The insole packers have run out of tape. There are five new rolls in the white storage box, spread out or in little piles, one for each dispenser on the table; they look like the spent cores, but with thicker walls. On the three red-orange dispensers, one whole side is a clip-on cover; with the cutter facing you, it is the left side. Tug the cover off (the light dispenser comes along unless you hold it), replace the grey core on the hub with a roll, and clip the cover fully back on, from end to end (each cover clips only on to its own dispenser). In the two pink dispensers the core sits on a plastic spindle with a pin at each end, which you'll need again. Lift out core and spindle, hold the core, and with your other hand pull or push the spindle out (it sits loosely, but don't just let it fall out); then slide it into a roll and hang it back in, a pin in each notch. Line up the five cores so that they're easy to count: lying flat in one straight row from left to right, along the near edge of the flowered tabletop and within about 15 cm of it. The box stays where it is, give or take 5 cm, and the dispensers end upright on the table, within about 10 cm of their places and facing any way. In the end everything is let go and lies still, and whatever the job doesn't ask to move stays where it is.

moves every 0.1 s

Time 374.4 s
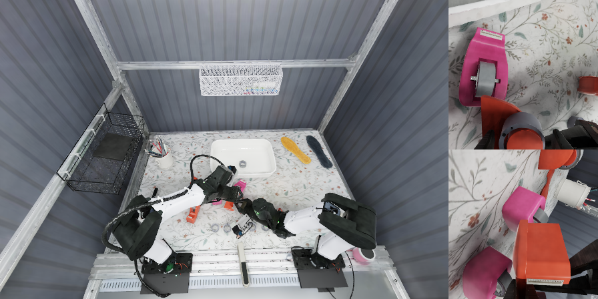C551 R507704338434544561449414506009 L513700343557579525579457456050

L500500500501500500460
L500500500500500500460
L500500499500500500466
L500501499500500500466
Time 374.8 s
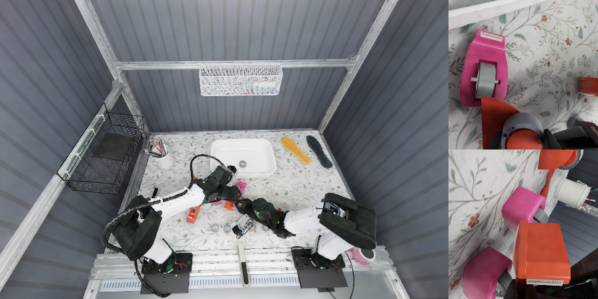C551 R507704338434544561449414506009 L513699344557578526579457456035

L500501499500501500466
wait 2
L498498499
L496495498
L495492498
L493491498
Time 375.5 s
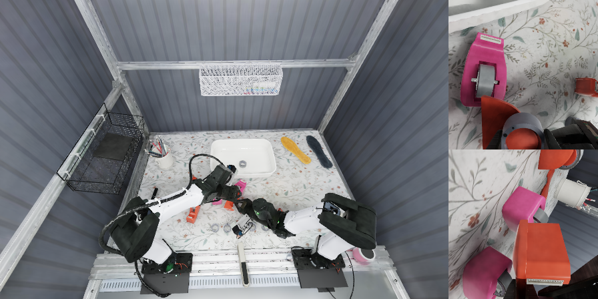C551 R507704338434544561449414506009 L513697344557577527579457456035

L491491498
L491489498
L491487498
L492486498
